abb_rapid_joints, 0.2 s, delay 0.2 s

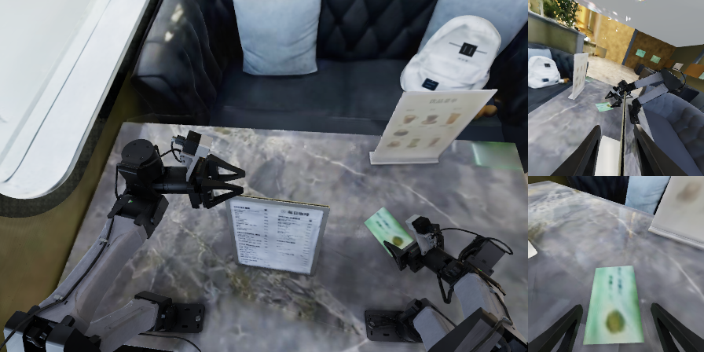R joints -43 65 15 -19 -54 -67, 224 -321 42, 70 46 -54, 56 -83 2, 92. L joints -12 71 50 15 78 -14, 254 91 318, 0 -100 -4, -94 -2 35, 46. Camera 5 -5 847, 44 7 -89, 3 -100 -6
T_ROB_R: MoveAbsJ [-42.7,64.7,15.0,-19.0,-54.2,-66.8], vmax, fine, tool0;
T_ROB_R: g_MoveTo 91.6;
T_ROB_L: MoveAbsJ [-12.0,70.7,50.4,14.6,77.8,-14.3], vmax, fine, tool0;
T_ROB_L: g_MoveTo 46.0;

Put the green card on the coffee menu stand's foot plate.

T_ROB_R: MoveAbsJ [-44.1,64.9,13.4,-19.3,-57.3,-68.2], vmax, fine, tool0;
T_ROB_R: g_MoveTo 92.0;
T_ROB_L: MoveAbsJ [-13.7,75.2,47.7,34.6,83.0,-25.2], vmax, fine, tool0;
T_ROB_L: g_MoveTo 45.4;
